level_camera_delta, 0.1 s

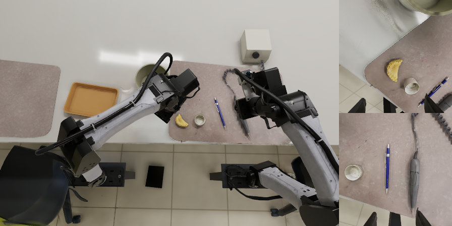R 254 679 240, -9 94 34, 96 -1 28, 41. L 0 717 245, 6 98 16, 61 -17 77, 65. Camera 871, -1 95 30, 100 1 0

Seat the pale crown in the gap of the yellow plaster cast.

R473528490497494499497 L457484506505487499499
